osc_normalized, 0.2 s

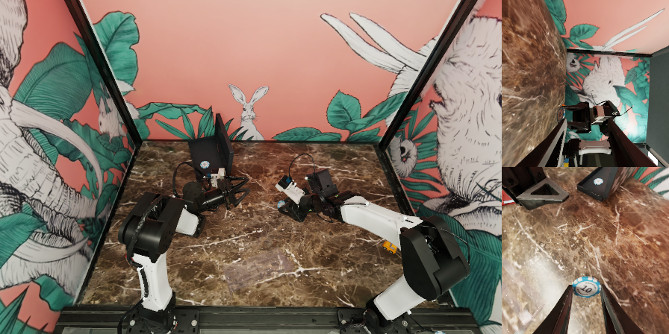R 336 -61 108, 34 61 -72, 83 -55 -7, 39. L 379 73 167, 43 -90 5, 5 8 100, 56. Camera -124 67 878, 64 -1 -77, 0 -100 2

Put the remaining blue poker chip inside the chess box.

[0.069, 0.080, 0.062, 0.213, -0.114, 0.064, 0.25, 0.000, 0.000, 0.000, 0.000, 0.000, 0.000, -0.21]
